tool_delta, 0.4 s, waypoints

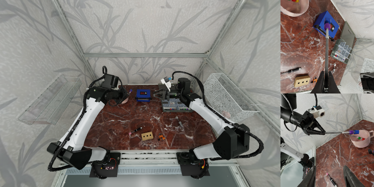R 98 475 384, -98 15 10, 17 52 84, 43. L -94 491 382, 42 74 52, 65 -65 39, 6. Camera 798, -1 77 63, 100 1 0

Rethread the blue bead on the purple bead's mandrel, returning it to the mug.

R505521486488499532501 L566493558536518441494
